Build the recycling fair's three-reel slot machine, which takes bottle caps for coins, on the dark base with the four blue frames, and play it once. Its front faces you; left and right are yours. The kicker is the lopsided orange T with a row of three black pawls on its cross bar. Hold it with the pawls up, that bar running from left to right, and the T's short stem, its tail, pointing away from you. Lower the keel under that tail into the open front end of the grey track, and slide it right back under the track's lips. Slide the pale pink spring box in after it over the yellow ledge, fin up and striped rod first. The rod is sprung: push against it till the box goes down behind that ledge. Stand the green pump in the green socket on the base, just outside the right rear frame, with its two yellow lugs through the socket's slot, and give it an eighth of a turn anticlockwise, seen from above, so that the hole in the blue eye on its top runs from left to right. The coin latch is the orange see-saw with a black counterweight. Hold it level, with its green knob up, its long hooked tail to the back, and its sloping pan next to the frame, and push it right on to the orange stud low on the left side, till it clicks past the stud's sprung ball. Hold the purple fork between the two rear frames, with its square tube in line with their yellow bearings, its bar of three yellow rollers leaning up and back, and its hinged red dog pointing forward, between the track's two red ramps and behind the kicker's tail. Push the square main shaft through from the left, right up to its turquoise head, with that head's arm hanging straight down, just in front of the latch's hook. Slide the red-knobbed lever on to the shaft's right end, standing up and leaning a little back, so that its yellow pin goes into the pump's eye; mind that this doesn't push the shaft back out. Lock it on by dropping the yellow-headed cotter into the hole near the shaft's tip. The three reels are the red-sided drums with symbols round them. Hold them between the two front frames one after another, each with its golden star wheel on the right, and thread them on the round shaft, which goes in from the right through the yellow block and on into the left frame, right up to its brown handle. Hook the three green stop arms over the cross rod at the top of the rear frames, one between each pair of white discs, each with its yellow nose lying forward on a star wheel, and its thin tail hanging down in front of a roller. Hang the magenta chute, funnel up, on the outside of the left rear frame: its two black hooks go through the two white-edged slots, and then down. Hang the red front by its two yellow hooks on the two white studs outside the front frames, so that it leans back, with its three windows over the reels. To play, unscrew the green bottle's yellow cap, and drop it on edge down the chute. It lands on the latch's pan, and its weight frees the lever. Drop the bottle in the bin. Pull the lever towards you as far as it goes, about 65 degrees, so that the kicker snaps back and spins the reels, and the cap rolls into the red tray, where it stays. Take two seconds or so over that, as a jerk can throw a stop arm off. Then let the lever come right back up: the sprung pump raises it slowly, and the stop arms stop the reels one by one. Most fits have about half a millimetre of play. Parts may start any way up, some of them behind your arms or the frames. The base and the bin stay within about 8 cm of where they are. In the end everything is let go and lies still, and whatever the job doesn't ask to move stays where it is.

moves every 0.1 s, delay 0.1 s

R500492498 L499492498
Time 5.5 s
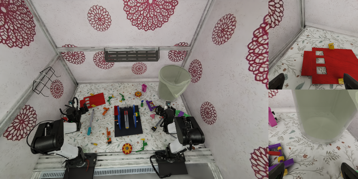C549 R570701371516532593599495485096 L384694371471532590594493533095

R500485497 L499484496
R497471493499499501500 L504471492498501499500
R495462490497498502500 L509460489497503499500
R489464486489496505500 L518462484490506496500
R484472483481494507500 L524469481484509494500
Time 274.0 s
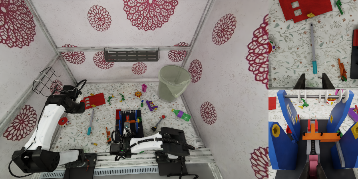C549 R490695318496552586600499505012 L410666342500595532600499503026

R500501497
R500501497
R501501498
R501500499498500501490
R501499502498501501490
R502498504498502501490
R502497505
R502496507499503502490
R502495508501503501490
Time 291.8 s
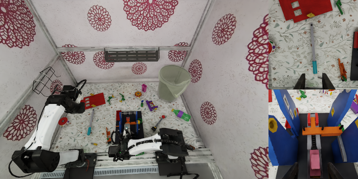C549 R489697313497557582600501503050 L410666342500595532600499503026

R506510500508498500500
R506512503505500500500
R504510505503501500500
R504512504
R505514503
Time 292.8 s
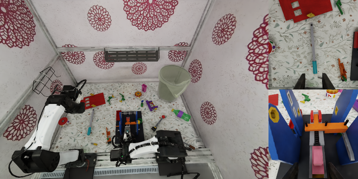C549 R489701313493552585600505505050 L410666342500595532600499503026

R507510504500500496500
R507508504500500496500
R508508503500500495500
R508508503500500495500
R507507502500500495500
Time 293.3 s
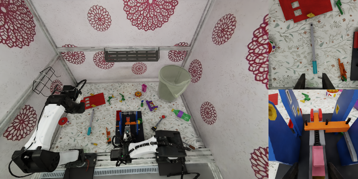C549 R489703314494552585600504505050 L410666342500595532600499503026

R505504501500500497500
R502502500
hold
hold
R500500500500500500460
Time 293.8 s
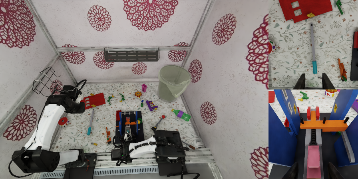C549 R490704314495552585600501505050 L410666342500595532600499503026

R500500500500500500460
R500500500500500500469
R500500500500500500474
R500500500500500500474
R501500500500500500474
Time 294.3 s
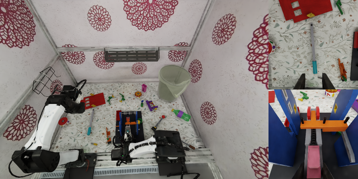C549 R490704314495552585600501506027 L410666342500595532600499503026

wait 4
R500498503501501500490
R500496505503502501490
R500493508505502502490
R500490511506503502490
R500488513508504503490
R499486517509504504490
R499484520510505504490
R499484521510505504490
R499483525510505504490
R498483529511505504490
R498483529511505505490
R497482533511506505490
R497482536511506505490
R496481536511507505490
R496481539512507506490
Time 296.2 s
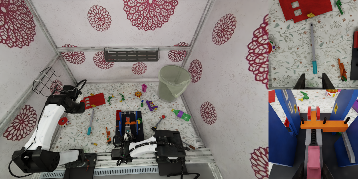C549 R490704315494552585600501506027 L410666342500595532600499503026

R500500500500500500490
R500500500500500500490
R501499500
hold
R499496502502501501490
R499494504503501502490
R498490506505501503490
R497487507507502503490
R497483509508502504490
R496480511510502504490
R495476513512503505490
R494473515513503506490
R494470517515503507490
R494466518517504507490
R493463520518504508490
R492459522520504509490
R491456524522504509490
R491453526524505510490
R490449528525505511490
R490446530527506512490
R489443531528506512490
R489441534530507513490
R489438537532507513490
R489438537532507513490
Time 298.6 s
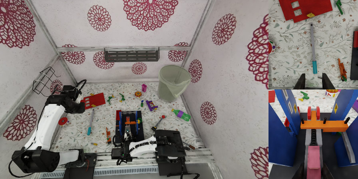C549 R490704315494552585600501507027 L410666342500595532600499503026

R489438536531507513490
R489435537532508514490
R489437535531508513490
R489435537532509514490
R489435537532509514490
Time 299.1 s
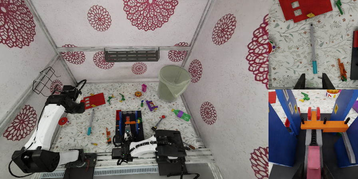C549 R490704315493551586600501507027 L410666342500595532600499503026

R489435537532509513490
R489435536532509514490
R490435535532509514490
R490435534532509514490
R490435534532509514490
R490435534532509514490
R490435535532509514490
R490435534532509514490
R490435534532509514490
R490435534532509514490
R490435534532509514490
R490435534532509514490
R500500500500500500490
hold
R500498501
R500498501
R500498501501500501526
R500498501501500501526
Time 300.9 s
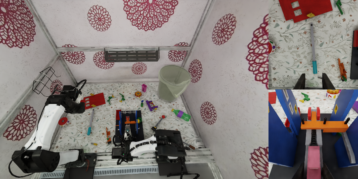C549 R490704316493551586600501507029 L410666342500595532600499503026

R500498501501501501522
R498496501
R497496500
R497497500
R497497500
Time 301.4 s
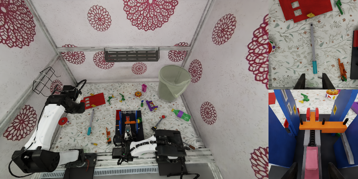C549 R491704316494550586600500507052 L410666342500595532600499503026

R497497500
R498498500
hold
hold
hold
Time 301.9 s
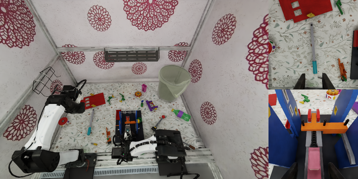C549 R490703316493550586600502507052 L410666342500595532600499503026

hold
hold
R499497497
R499495495500499500500
R499488491
R500483488
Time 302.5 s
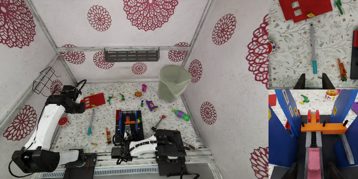C549 R490702316494550586600502506052 L410666342500595532600499503026

R500471484
R502462482
R508453492500499500500
R514448502500498499500
R520445515499496497500
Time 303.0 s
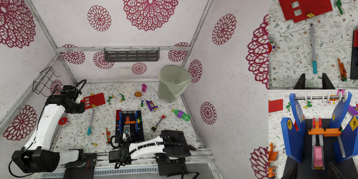C549 R489688312491550586600505507052 L410666342500595532600499503026

R522443524499494495500
R523446531498491494500
R521450532497488493500
R517463531495486493496
R509473528494484495500
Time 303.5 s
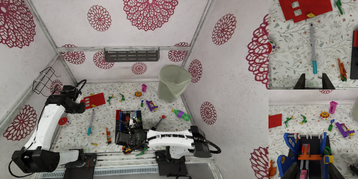C549 R501665326491549587600503508051 L410666342500595532600499503026

R503480526494482496500
R500487527495481498500
R500490530496480500500
R499493531496480501500
R498499531497478501500
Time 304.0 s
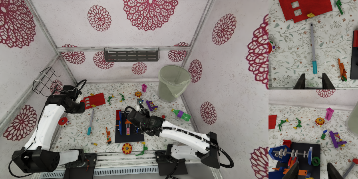C549 R510660340489555583599498515049 L410666342500595532600499503026

R496502531497477502500
R495503531498477503500
R493505531499477504500
R490508532501476505500
R489513532501477504500
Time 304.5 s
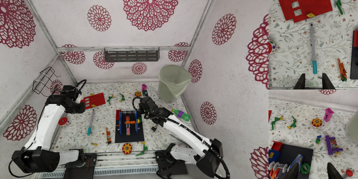C549 R520663356482562577597496526049 L410666342500595532600499503026

R488518530502478504500
R487519529503478505500
R488519528504479506500
R489521528505481506500
R488521526506482506500
